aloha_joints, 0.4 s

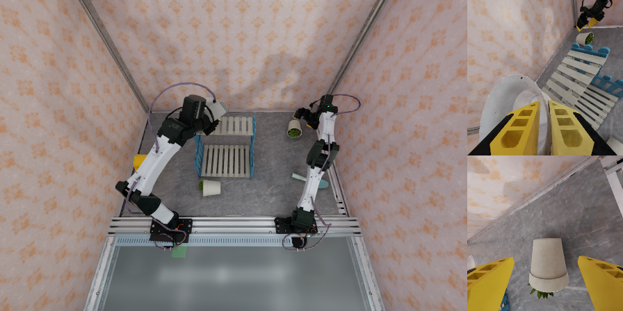R joints -18 149 148 -64 -26 10, 584 -412 101, 50 30 -82, -24 -86 -46, 93. L joints -30 90 109 -52 -4 30, 373 76 379, 73 -40 -55, -66 -60 -45, 11. Camera -160 -4 985, 50 0 -87, 0 -100 -1
[-0.520, 1.575, 1.899, -0.903, -0.075, 0.521, 0.12, -0.308, 2.606, 2.591, -1.109, -0.448, 0.175, 1.00]

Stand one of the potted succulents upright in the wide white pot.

[-0.512, 1.598, 1.894, -0.883, -0.087, 0.507, 0.00, -0.315, 2.653, 2.626, -1.132, -0.484, 0.163, 1.00]
